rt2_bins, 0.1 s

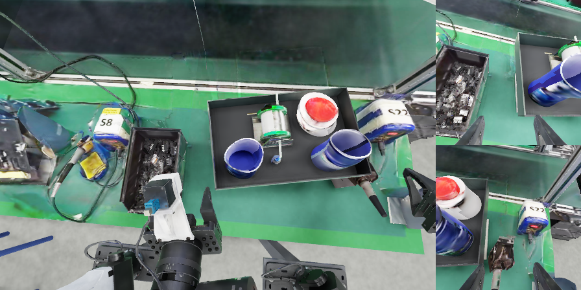R 257 -360 251, 78 6 -62, 15 -98 9, 54. L 187 46 249, 78 4 -63, 17 -98 14, 54. Camera 186 -17 626, 25 6 -97, 8 -100 -4

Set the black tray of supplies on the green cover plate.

0 128 128 128 129 128 128 106 128 128 128 128 128 127 107
